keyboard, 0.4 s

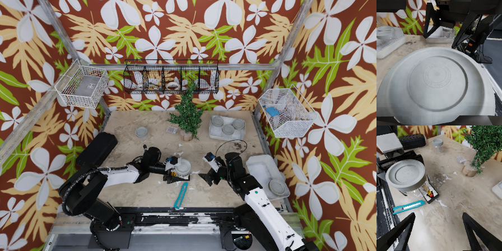R 86 749 333, -66 58 48, 61 3 79, 89. L -37 791 332, 93 38 0, 1 -3 -100, 75. Camera 906, 0 78 63, 100 0 0

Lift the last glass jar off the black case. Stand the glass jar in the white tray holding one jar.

R> a5 f1 q1 L> d5 f1 s1 x15
